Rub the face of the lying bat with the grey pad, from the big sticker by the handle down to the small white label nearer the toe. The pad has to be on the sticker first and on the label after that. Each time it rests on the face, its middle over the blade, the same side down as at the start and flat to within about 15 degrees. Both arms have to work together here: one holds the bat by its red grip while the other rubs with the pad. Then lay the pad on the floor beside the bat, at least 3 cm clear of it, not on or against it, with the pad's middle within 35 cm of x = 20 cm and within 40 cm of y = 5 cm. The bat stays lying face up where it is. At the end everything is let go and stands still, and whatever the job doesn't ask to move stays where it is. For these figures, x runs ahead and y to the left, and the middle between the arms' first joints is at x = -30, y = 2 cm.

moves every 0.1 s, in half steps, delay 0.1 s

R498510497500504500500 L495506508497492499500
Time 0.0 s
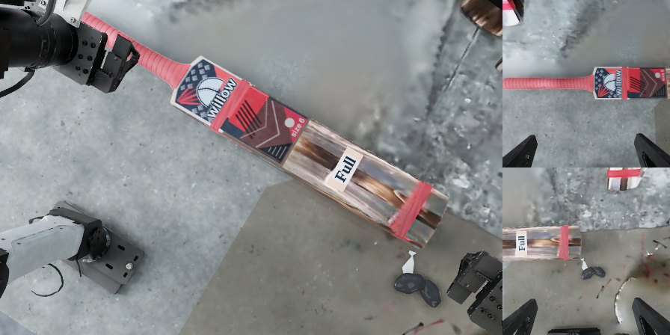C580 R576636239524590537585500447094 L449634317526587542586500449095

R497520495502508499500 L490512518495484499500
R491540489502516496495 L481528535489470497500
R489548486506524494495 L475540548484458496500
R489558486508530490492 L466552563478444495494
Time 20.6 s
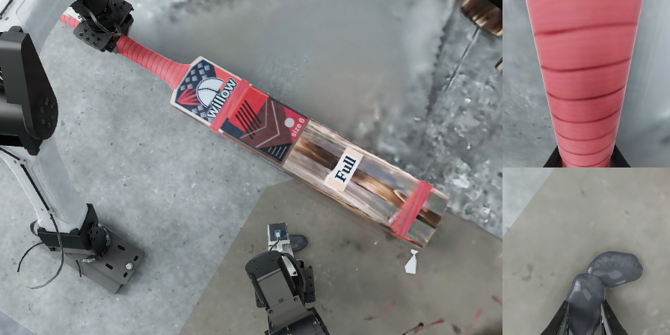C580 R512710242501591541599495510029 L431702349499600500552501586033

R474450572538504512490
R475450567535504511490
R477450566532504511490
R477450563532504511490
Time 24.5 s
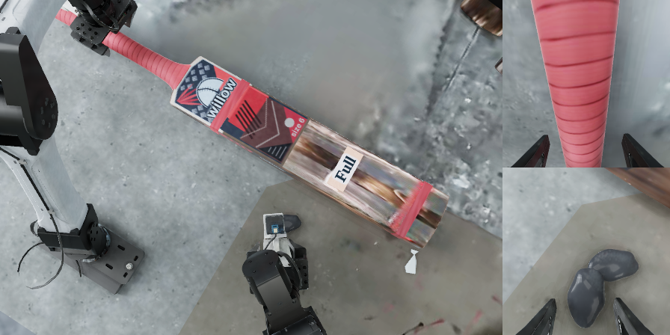C580 R508705250495582557600500508058 L431697350499600500553500585071

R512386455493504497500 L483360457
R518418449489504493500 L478390441491500501500
R523444449485504490500 L476422433488500500500
R522476459485504490500 L483464445486502499500
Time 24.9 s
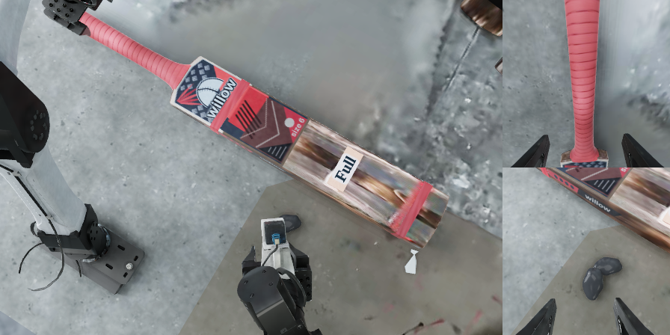C580 R507685247492579560600502510058 L428675349500600505551496586071

R518490472489504493500 L492488463488502500500
R515496482494504494500 L499498479491504501500
R509492492 L502500487495504499500
R507488496 L502500492
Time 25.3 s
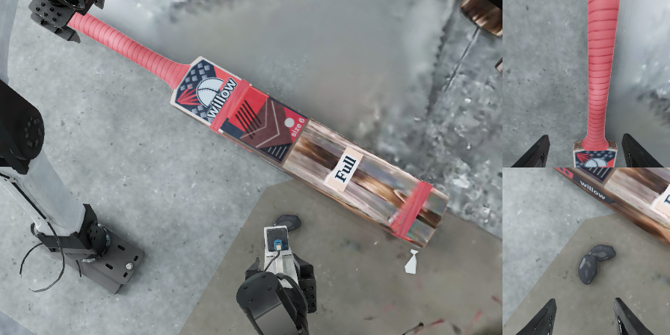C580 R508684243495583556600500509058 L427672344499600501551499586071

R506486499 L503500493
R503486501 L502500496
R501488502
R501494502
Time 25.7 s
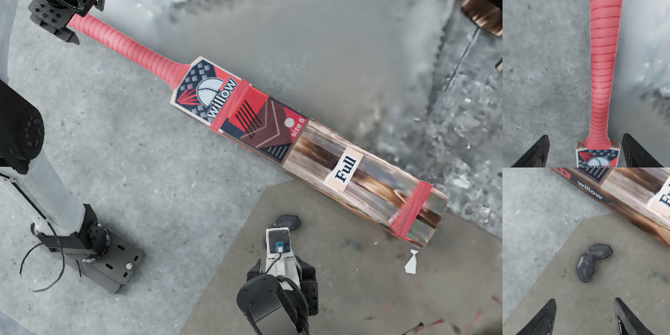C580 R509683243497583556600499508058 L427672343499600500552501585071

hold
hold
hold
hold
hold
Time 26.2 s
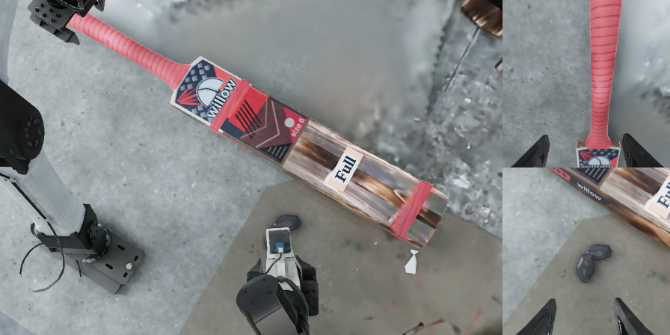C580 R509683243497583556600499508058 L427672343500600500553501585071

hold
hold
hold
hold
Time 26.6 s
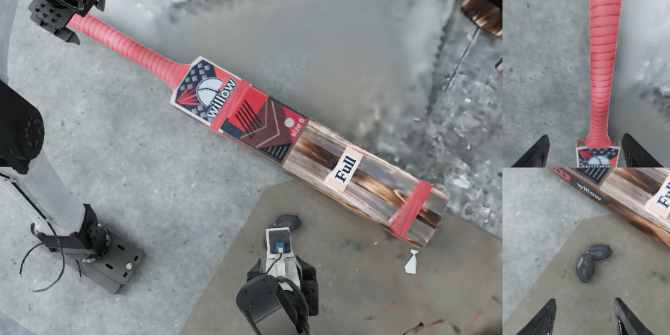C580 R509683243497583556600499508058 L427672343500600500553500585071

hold
hold
hold
hold
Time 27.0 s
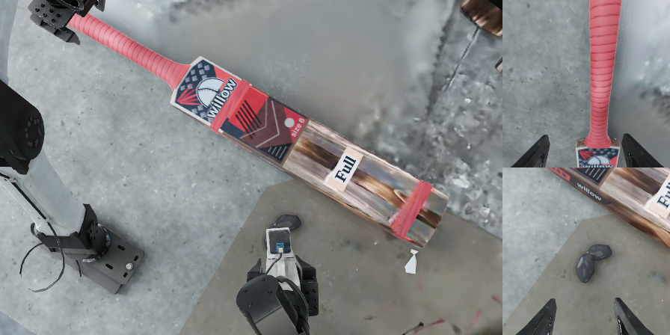C580 R509683243497583556600499508058 L427672343500600500553500585071

hold
hold
hold
hold
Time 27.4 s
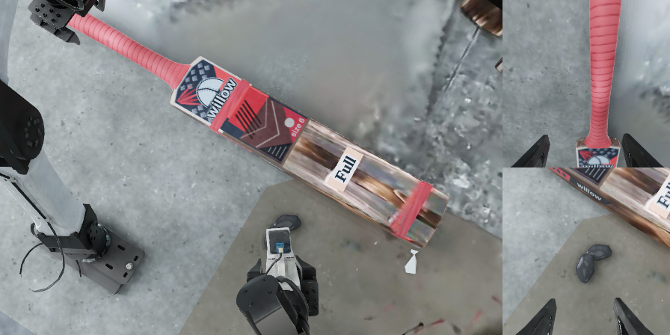C580 R509683243497583556600499508058 L427672343500600500553500585071

done
